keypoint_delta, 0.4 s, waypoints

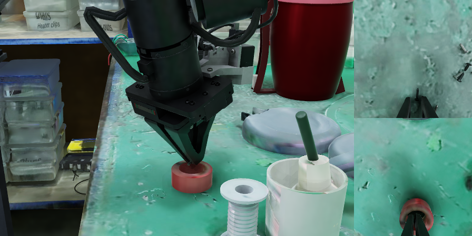R 17 217 473, 21 95 21, 70 0 -72, 5. L 14 241 795, 0 95 -30, -100 -1 -2, 16. Camera 256, 0 35 94, 100 1 0

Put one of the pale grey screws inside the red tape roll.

R503500498503500495496499502 L500502499502500500493500500
